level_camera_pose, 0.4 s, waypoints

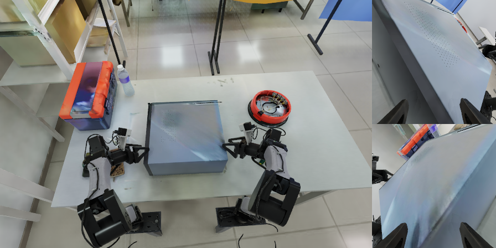R 183 786 399, -83 32 46, 56 56 62, 68. L -201 780 374, 75 40 53, 65 -59 -48, 67. Camera 956, -1 84 54, 100 1 0
R546696350417532546556556562068 L450695343575540553565441452067

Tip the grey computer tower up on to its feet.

R548699349419534548558557558067 L446697343571542556569441457066
